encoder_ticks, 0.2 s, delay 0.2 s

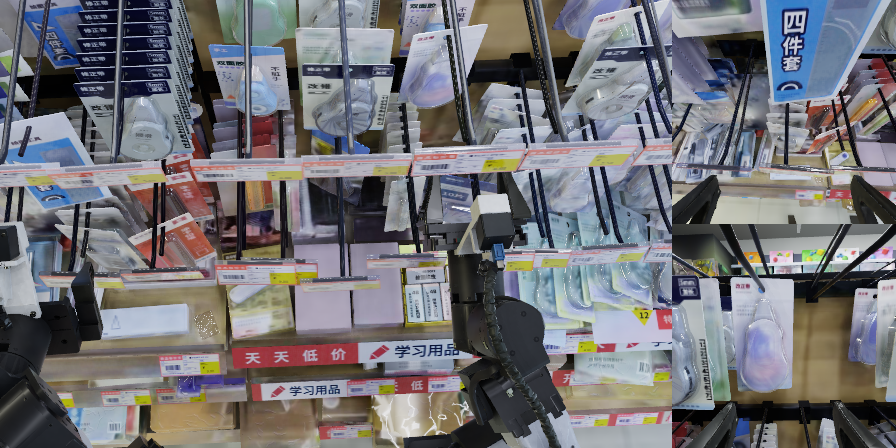R joints 25 39 46 13 24 -7, 269 -182 449, 95 -1 31, -1 -100 -2, 68. L joints 41 59 103 -86 33 26, 193 276 411, 83 1 -56, 0 -100 -1, 93. Camera -83 -15 1213, 36 -3 -93, -8 -100 0
2328,2494,2577,2193,2321,1963,68,2516,2716,3225,1065,2422,2349,93

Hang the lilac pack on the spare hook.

2320,2627,2632,2296,2304,1970,68,2516,2716,3225,1065,2422,2349,93
